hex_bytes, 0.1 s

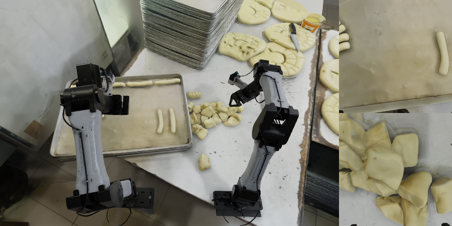R 322 765 524, -29 95 12, 82 19 54, 76. L -213 576 378, 3 88 48, 100 -1 -3, 95. Camera 894, -1 86 52, 100 1 0

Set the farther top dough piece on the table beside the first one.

8047F67FD8078067F631C800800800800800800000
